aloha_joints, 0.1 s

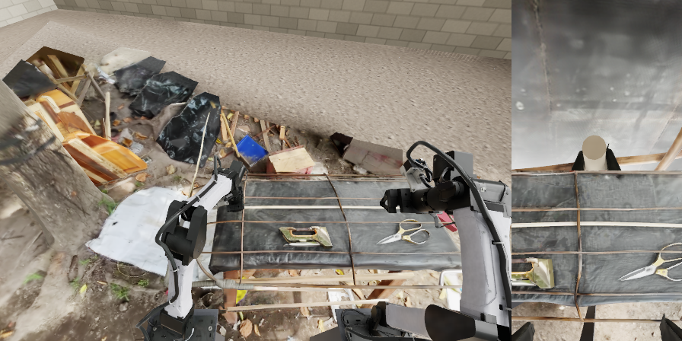R joints -13 78 99 -84 -7 -11, 280 -354 302, 47 1 -88, -1 -100 -2, 92. L joints -19 123 99 -58 5 -114, 415 147 52, 11 -12 -99, 99 8 10, 12. Camera -68 70 872, 64 1 -76, 0 -100 -1
[-0.337, 2.144, 1.727, -1.015, 0.090, -1.990, 0.13, -0.235, 1.366, 1.736, -1.470, -0.114, -0.184, 1.00]

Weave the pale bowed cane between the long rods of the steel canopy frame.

[-0.338, 2.126, 1.703, -1.013, 0.067, -1.996, 0.00, -0.235, 1.366, 1.736, -1.470, -0.114, -0.184, 1.00]
